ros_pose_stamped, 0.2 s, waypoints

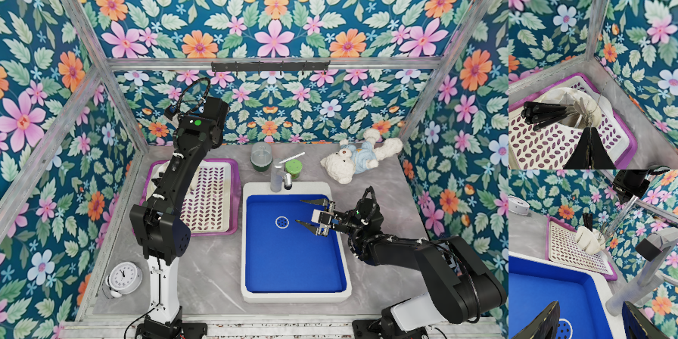R 301 -75 176, 37 93 -7, 80 -27 54, 60. L 491 284 296, 55 60 -58, 79 -59 14, 2. Camera -109 70 892, 63 0 -78, -1 -100 -1
right_pose: {position: {x: 0.3007, y: -0.0749, z: 0.1762}, orientation: {x: -0.464, y: -0.567, z: -0.648, w: 0.208}}
right_gripper: {position: 0.0597}
left_pose: {position: {x: 0.4910, y: 0.2838, z: 0.2964}, orientation: {x: -0.780, y: -0.426, z: -0.434, w: 0.147}}
left_gripper: {position: 0.0021}

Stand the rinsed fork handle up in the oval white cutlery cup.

right_pose: {position: {x: 0.3005, y: -0.0748, z: 0.1759}, orientation: {x: -0.464, y: -0.567, z: -0.648, w: 0.208}}
right_gripper: {position: 0.0598}
left_pose: {position: {x: 0.4983, y: 0.2909, z: 0.2790}, orientation: {x: -0.796, y: -0.431, z: -0.413, w: 0.102}}
left_gripper: {position: 0.0005}
